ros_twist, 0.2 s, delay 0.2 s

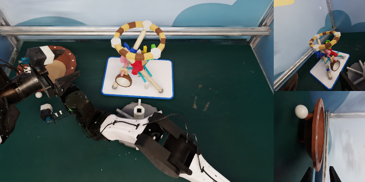R 425 274 81, 78 62 -13, 11 8 99, 28. L 369 193 281, 66 -75 -7, -73 -61 -31, 75. Camera 4 10 703, 54 -1 -84, -1 -100 1

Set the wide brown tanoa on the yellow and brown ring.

right_twist: {linear: {x: 0.027, y: 0.021, z: -0.001}, angular: {x: 0.01, y: 0.01, z: -0.01}}
right_gripper: {position: 0.029}
left_twist: {linear: {x: 0.000, y: 0.000, z: 0.000}, angular: {x: 0.00, y: 0.00, z: 0.00}}
left_gripper: {position: 0.075}
